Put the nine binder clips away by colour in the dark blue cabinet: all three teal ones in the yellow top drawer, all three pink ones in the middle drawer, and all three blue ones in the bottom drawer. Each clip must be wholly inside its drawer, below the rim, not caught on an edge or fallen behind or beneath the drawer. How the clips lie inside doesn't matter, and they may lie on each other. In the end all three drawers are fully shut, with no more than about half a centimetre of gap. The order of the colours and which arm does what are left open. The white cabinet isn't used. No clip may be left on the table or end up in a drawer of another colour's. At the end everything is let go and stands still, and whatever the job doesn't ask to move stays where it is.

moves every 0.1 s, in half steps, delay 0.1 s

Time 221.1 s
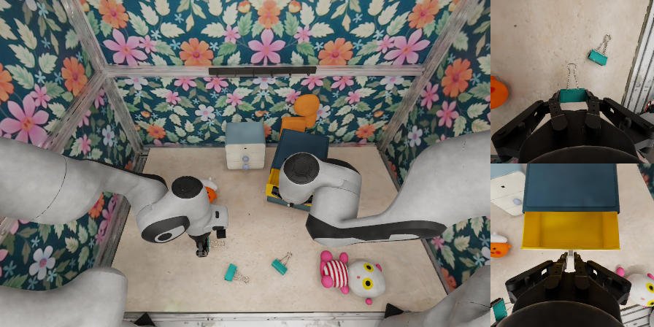C549 R534678357510594533596500471014e602554273 L464704334500600500508500400048e401560282

R479500420485500506490
R481500428489500504490
R483500436489500501490
R491502464493500499490
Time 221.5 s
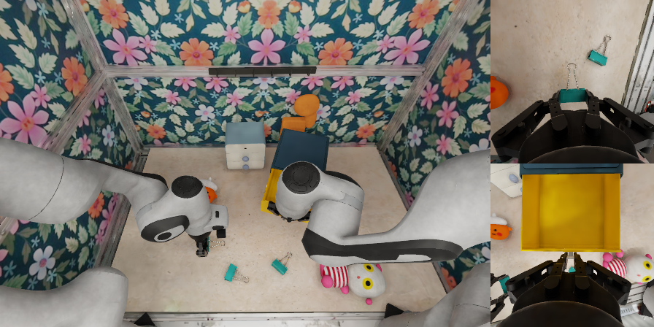C549 R530678342507597525596500471014e605554269 L464703334500600500508500400048e400560282

R498502488
R502502503
hold
hold
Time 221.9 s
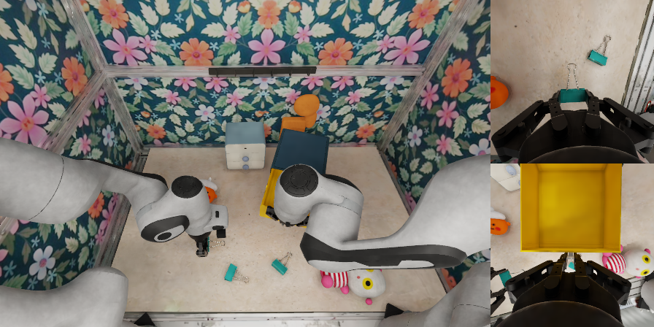C549 R530678341507597524596500471014e606554268 L464703334500600500508500400048e400560282

hold
R502500499498500501537
R502500499500500500537
R502500499500500500535
R497496502501500502526
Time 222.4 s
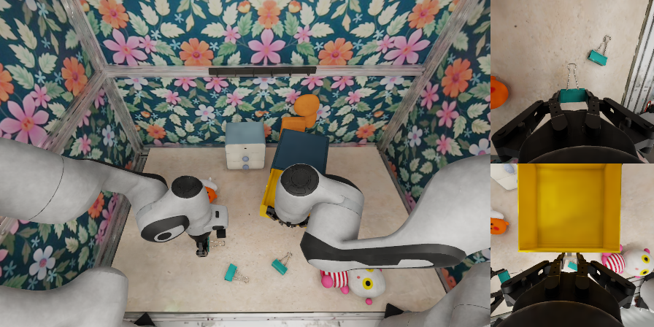C549 R530678340507597523596499471034e606553268 L464704334500600500508500400048e400560282

R496474497501500502517
R498454492500500500508
R510428492 L516476505500504500490
R520420496 L534454508500506500490
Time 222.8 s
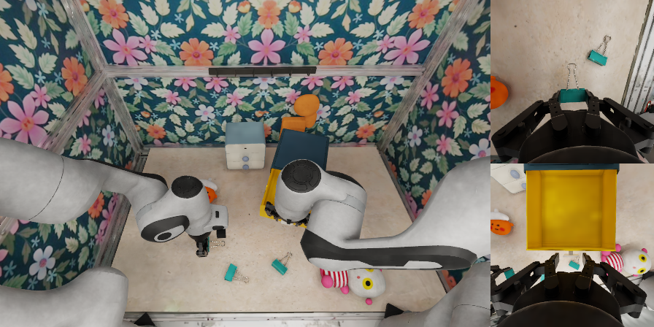C549 R530670340507597524596500471051e611554264 L465703334500600500507500400048e398561282

R556438519496500500500 L559420515500510500490
R587456536494500501500 L568408515500512500490
R606474551493500504500 L577398514498514501490
R605478545495500503500 L577398514498514501490
